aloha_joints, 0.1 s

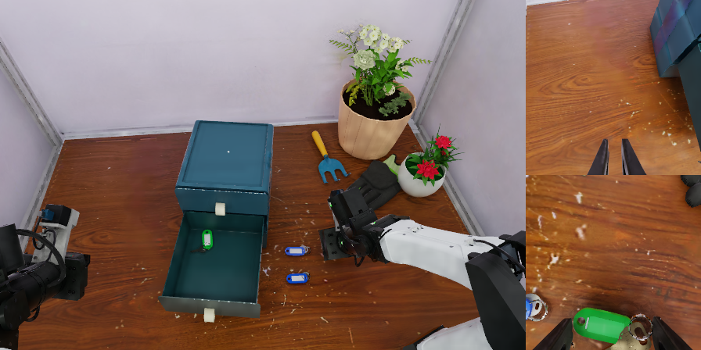R joints 24 81 37 -17 8 14, 296 -212 30, 48 4 -88, 11 -99 1, 63. L joints 12 37 47 -56 16 16, 210 304 191, 70 -14 -70, -19 -98 0, 13. Camera -115 4 776, 65 -6 -76, -9 -100 0
[0.211, 0.648, 0.816, -0.979, 0.283, 0.285, 0.14, 0.412, 1.411, 0.638, -0.295, 0.132, 0.245, 0.69]

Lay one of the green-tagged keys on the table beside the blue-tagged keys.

[0.211, 0.648, 0.815, -0.979, 0.283, 0.285, 0.13, 0.401, 1.447, 0.628, -0.236, 0.145, 0.274, 0.24]
